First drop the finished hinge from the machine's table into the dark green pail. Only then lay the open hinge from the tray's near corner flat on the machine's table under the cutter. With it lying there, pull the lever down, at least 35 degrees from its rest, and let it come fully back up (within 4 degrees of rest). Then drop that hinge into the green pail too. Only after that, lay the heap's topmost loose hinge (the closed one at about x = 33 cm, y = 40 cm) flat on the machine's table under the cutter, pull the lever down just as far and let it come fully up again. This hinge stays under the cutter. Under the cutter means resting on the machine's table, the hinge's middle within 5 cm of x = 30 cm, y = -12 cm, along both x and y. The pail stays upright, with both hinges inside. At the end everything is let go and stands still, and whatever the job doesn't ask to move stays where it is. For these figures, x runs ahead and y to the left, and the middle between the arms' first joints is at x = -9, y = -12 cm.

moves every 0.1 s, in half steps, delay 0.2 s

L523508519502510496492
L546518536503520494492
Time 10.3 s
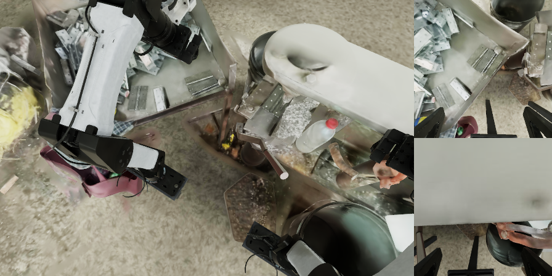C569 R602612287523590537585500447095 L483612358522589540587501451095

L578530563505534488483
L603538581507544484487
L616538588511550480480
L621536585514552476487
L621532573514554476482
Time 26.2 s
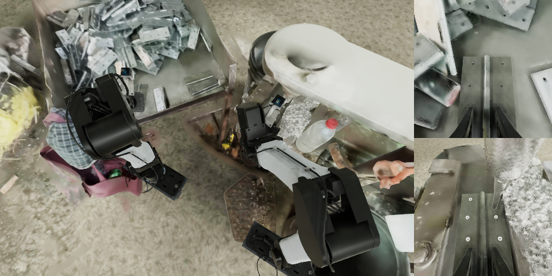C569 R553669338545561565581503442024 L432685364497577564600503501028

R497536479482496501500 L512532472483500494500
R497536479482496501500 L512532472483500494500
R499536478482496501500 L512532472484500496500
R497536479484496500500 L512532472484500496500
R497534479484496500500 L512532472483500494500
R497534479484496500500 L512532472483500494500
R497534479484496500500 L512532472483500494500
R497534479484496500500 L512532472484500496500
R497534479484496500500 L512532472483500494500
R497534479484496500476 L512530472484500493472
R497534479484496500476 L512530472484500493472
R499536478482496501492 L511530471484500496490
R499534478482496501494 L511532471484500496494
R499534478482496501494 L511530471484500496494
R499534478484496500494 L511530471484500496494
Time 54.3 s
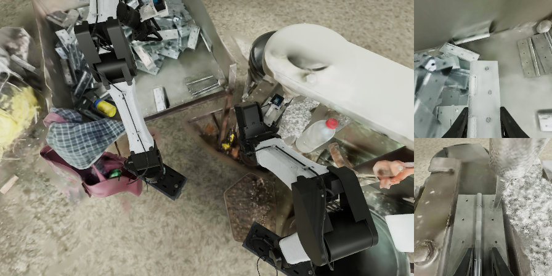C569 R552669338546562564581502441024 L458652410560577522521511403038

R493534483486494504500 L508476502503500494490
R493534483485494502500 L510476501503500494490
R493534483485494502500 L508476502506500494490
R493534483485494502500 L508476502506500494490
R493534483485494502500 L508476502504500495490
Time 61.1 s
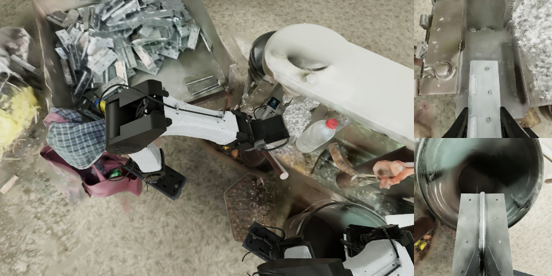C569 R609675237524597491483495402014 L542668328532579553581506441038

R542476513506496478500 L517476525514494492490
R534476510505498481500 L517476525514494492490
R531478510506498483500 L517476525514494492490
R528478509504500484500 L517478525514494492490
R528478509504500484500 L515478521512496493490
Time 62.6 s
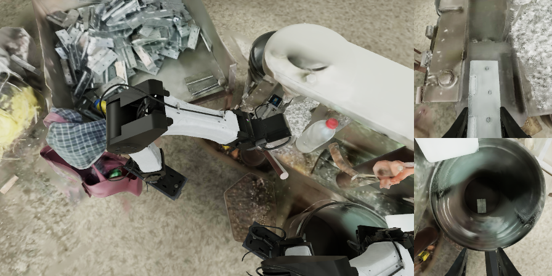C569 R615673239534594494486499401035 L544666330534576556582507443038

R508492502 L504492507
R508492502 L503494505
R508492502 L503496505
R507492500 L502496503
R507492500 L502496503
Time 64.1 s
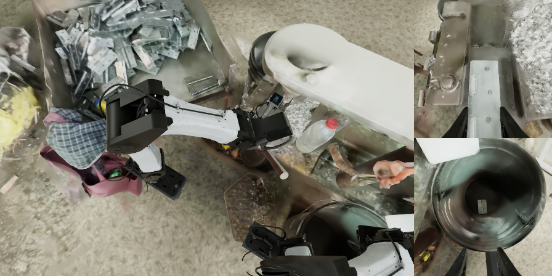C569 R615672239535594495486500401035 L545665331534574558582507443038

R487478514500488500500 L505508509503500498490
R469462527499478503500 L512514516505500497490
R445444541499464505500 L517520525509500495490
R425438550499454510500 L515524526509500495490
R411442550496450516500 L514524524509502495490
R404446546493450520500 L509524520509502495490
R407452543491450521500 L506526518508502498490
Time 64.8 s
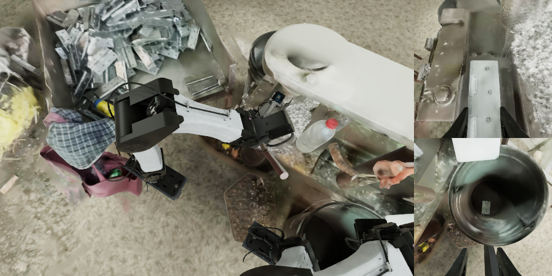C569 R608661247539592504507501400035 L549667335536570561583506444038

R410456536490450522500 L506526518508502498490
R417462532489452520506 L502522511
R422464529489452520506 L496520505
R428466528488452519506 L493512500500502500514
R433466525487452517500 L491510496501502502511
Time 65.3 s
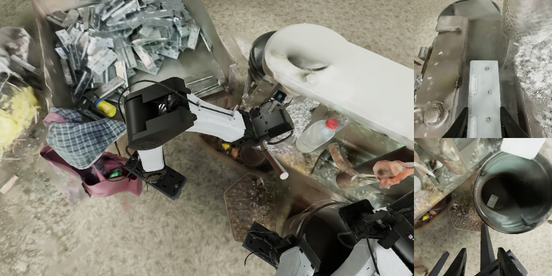C569 R594649258530594513541500409041 L551670339538567564582507444038

R436468526486450515506 L487498494501500502508
R437470527486450515500 L482488489501502502500
R439472526486450513505 L477478481
R439476526486450513500 L473466474
R441482525487450510505 L461464460496502509500
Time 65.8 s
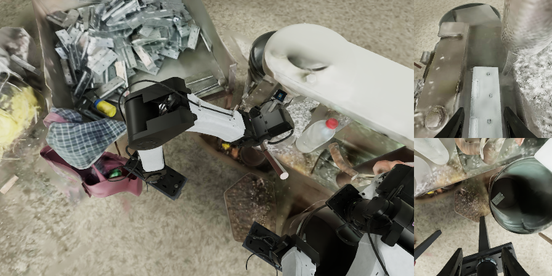C569 R583641266520596518569499428048 L552667340540564566583506445048

R442484527487450510500 L453470447491502517500
R444488528488450507500 L427472443483496515500
R447490528488450507500 L403472445475490508500
R447494528489450504500 L371472469471488505500
R449494527489450504500 L352480484467490507500
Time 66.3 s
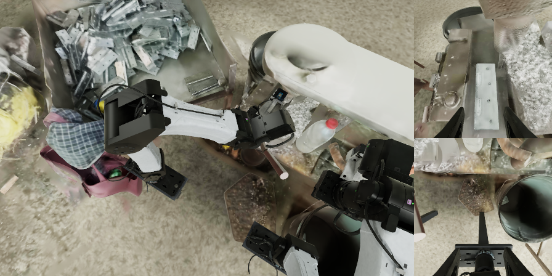C569 R573637274510598518589499455052 L545657333539565565583505445048

R448494530489450504506 L340496503466496517500
R450492529490450503506 L340504512467500524500
R446498531490448503506 L354506508468508528500
R445502532489448502500 L368508503468514528500
R438520541488448503500 L390506497468518525500
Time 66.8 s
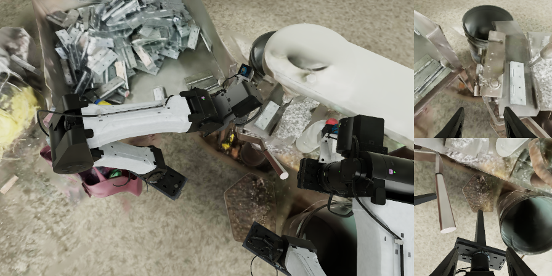C569 R564636281504599517599498487059 L519643340534571562589496455048

R435534552488450503500 L410494497472520519500
R441564550489462502490 L450498483478522513500
R449584548494472501490 L479510468480522509500
R469592530496484500482 L500520461482522506500
R481588516496492500487 L500518465486516504500
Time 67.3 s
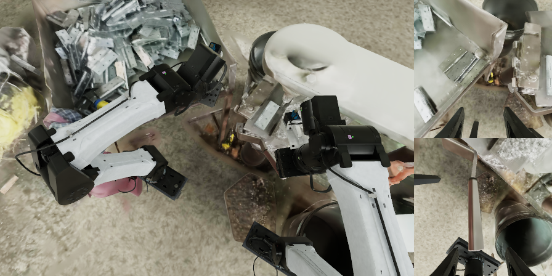C569 R552644290499599510599499516051 L502640346527579555589501454048

R492558509498496501464 L502514471488512500500
R492534507501498502470 L501512474488510500500
R492524498498498501484 L501512474490508499500
R492530491498500501488 L501510474490506499500
R491548477498500501487 L500510477490506499500
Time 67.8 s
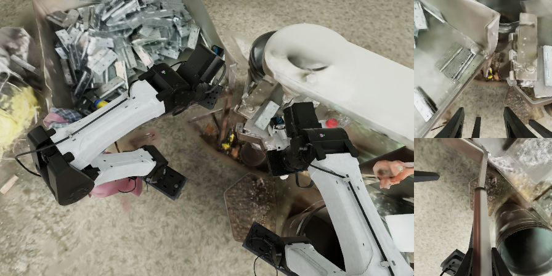C569 R551653291499600509598499519023 L503641345528581552587502450048

R489562465496502500487 L499510478490506499500
R488586451493504500490 L499510478490506499500
R486604444488506500490 L500510477490506499500
R486622441487508501490 L500510477490506499500
R487626445488508503490 L500510477490506499500
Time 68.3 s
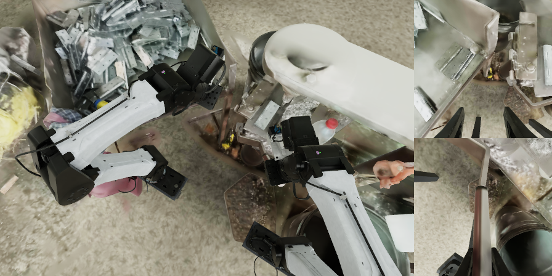C569 R550661285500599512598498520022 L503641345528581552587502450048

R488626456492510502490 L500510477490506499500
R487624466495510503490 L500510477490506499500
R489622477497510502490 L500508479493504500500
R489622485499510503490 L498506485496504500500
R491612496501510502490 L499506491
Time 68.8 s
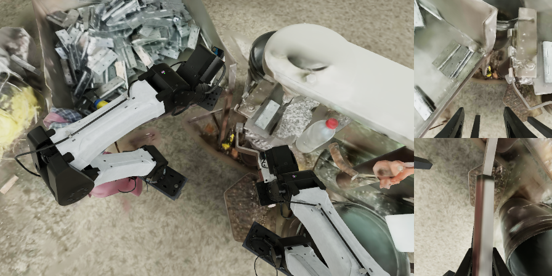C569 R549684274501600505598498518022 L502641343529582549586500449048

R493602504504510502490 L500506493
R494578510505508504490 L501506495
R495562512506508503490 L500506496
R494536513506506503490 L500506496
R494520513506504503490 L501506495
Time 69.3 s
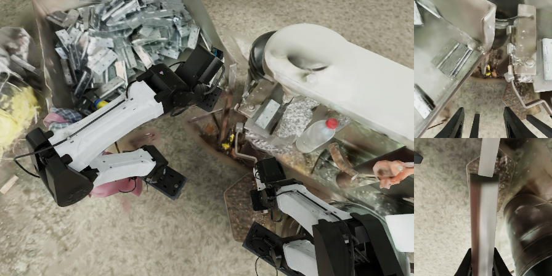C569 R548703272501600501599498514022 L502641343529582549586500449048

R494510513506504503490 L500506496
R494508510506504503490 L500506496
R494508510506504503490 L500506496
R494506510506504503490 L500506496
R494506510506504503490 L500506496
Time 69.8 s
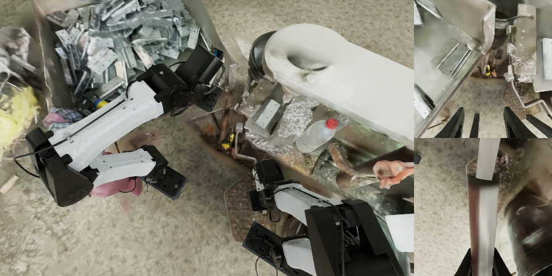C569 R548704272501600501599498514022 L502641343530582549586500449048

R494506510506504503490 L500506496
R494506510506504503490 L500506496
R494506510506504503490 L500506496
R494506510506504503490 L501506497
R494504510504504502490 L499506498
R494504510504504502490 L499506498
R494504510504504502490 L499506498
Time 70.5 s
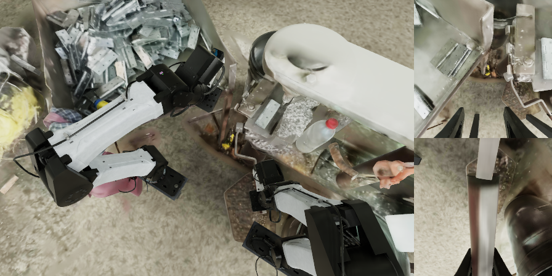C569 R548705272501600502599498514022 L503641342530582549586499448048

R494504510504504502490 L499506498
R494504510504504502490 L497506499
R494504510504504502490 L497506499
R494502510504504502490 L497506499
R494502510504504502490 L497506499
R494502510504504502490 L497506499
R494502510504504502490 L497506499
R494502510504504502490 L498506501
R494502510504504502490
R494502510504504502490
R494502510504504502490
R494502510504504502490
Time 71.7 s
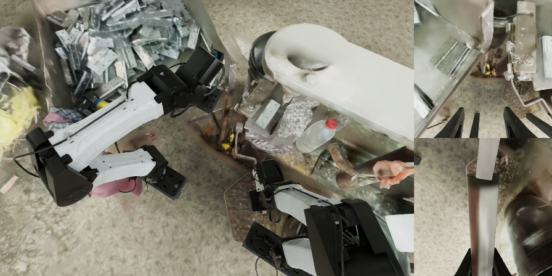C569 R548705272501600502599498514022 L502642342530583548585500448048

R494488510504502502490
R494474510506502503490
R494444510506500503490
R495416512506500503490
R497396518504498502490
R495386524504496502490
R499380533504494502490
R498378540505492501490
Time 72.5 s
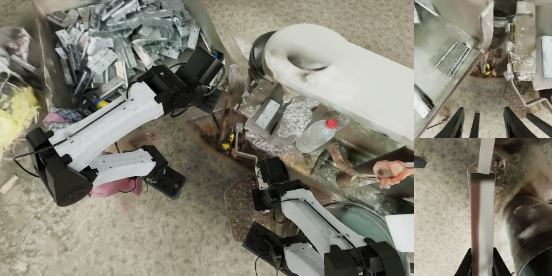C569 R548691273501600504599499514022 L502642342530583548585500448048

R500380551506492503490
R500382560508490502490
R502390566509490504514
R501400569506490503505
R500422560505490504522
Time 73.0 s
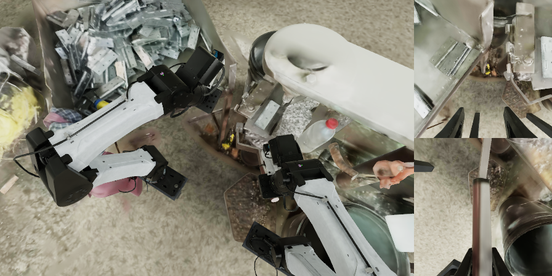C569 R549667282501600507599498516024 L502642342530583548585500448048

R499448522489490504515
R496464486484494505513
R500456479492500502500
R511436468501510502505
R522418459504518502500
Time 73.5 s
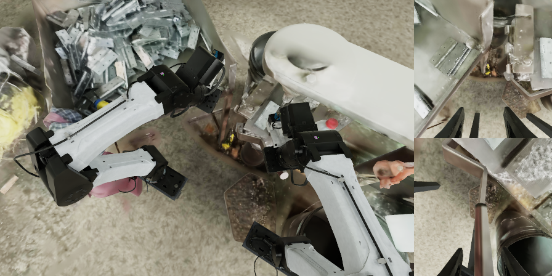C569 R549654296498599517598499518047 L502642342530583548585500448048

R541410439501526502505
R551416424494528501500
R549440418487524501500
R539458420482518501500
R518480436482510501500
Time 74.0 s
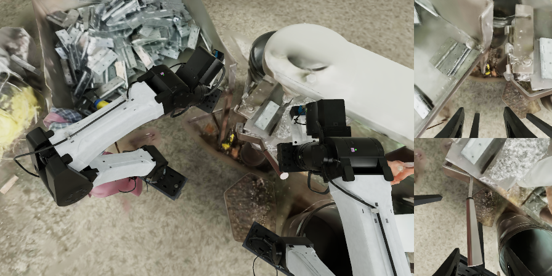C569 R557637292500596527600499502053 L503642342530583548585500448048

R506492450484502500500
R498500462485498502500
R498500469488498500500
R498498473489498502500
R499498475491498501500
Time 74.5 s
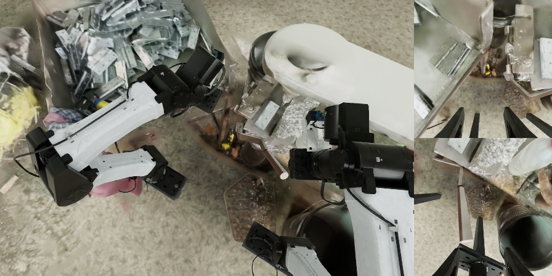C569 R560635288501597523600499497053 L503642342530583548585500448048

R499498475491498501500
R499498475491498501500
R499498475491498501500
R499498475491498501500
R500498479493498500500
R499496487
R499498491
